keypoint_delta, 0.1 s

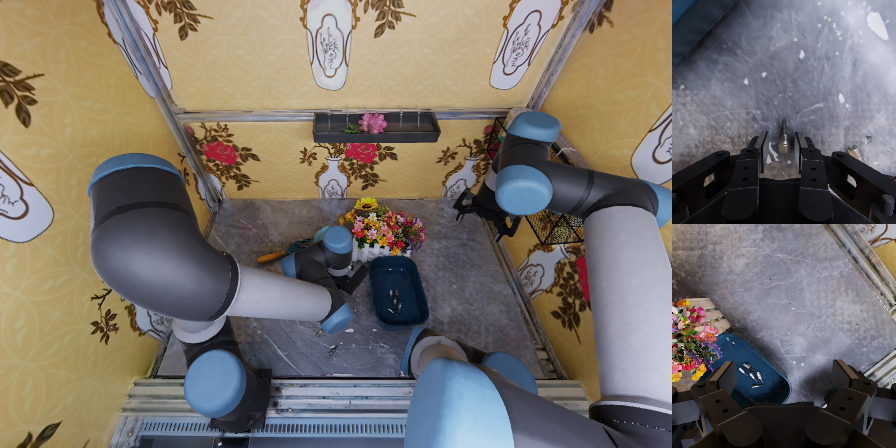R 350 562 446, 1 100 -1, 74 -1 -67, 85. L -6 856 429, 0 100 1, -62 0 -79, 25. Camera 880, -1 77 64, 100 2 0

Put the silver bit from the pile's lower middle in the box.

L499502500515501518484501479
